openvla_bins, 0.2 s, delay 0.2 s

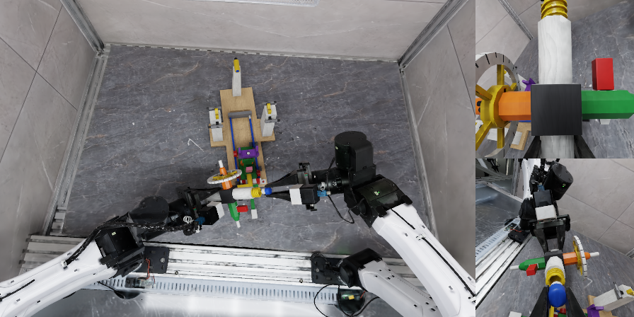R 75 70 597, -97 16 17, -17 -98 -4, 16. L -50 92 670, 82 -31 48, 26 95 17, 26. Camera 829, 1 -34 -94

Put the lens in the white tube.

127 130 128 127 128 129 30 128 128 128 128 128 128 32
